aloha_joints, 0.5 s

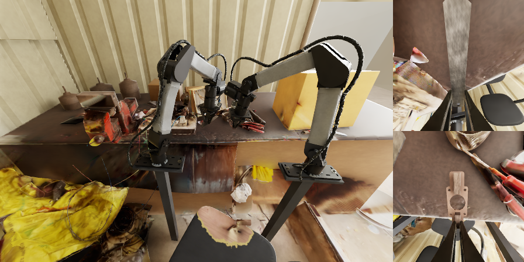R joints 51 102 70 -46 4 43, 236 -35 64, 17 11 -98, 15 -99 -8, 8. L joints -36 112 83 -68 0 -2, 271 112 62, -9 6 -99, -56 -83 0, 21. Camera -433 109 491, 81 7 -58, 9 -100 0
[-0.627, 1.951, 1.449, -1.180, 0.006, -0.033, 0.23, 0.895, 1.783, 1.221, -0.811, 0.066, 0.748, 0.09]

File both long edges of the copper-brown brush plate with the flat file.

[-0.625, 2.015, 1.329, -0.984, 0.009, -0.133, 0.00, 0.900, 1.871, 1.158, -0.740, 0.110, 0.724, 0.00]
